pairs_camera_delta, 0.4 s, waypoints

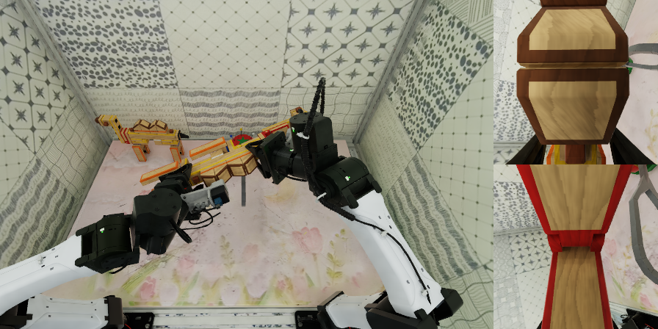R 14 -30 607, -66 -20 73, 31 80 50, 31. L -126 31 602, 23 -58 78, 32 80 51, 61. Camera 869, 0 -63 -77

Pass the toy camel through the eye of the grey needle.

R: position x=+1 y=+1 z=+0 rotation rx=+0.1 ry=+0.2 rz=+0.1 grip=-31 | L: position x=+5 y=+0 z=-2 rotation rx=-0.4 ry=+1.8 rz=+0.6 grip=+1
